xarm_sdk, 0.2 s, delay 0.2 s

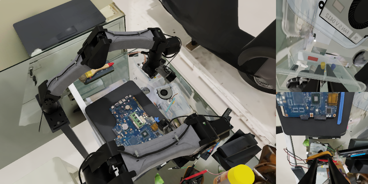R 305 -250 133, -2 10 -99, 100 8 -1, 28. L 474 131 16, -2 1 -100, -95 -31 2, 15. Camera 78 -343 872, 29 43 -85, 84 -55 0
right.set_servo_cartesian([305.0, -250.2, 132.8, -179.5, -5.9, 94.6])
right.set_gripper_position(257)
left.set_servo_cartesian([474.2, 130.7, 15.7, 178.9, 0.7, -71.8])
left.set_gripper_position(136)

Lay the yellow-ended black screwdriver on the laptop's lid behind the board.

right.set_servo_cartesian([304.7, -250.1, 133.0, -179.5, -5.8, 94.6])
right.set_gripper_position(253)
left.set_servo_cartesian([475.9, 130.6, 13.7, 179.6, 0.5, -71.7])
left.set_gripper_position(140)
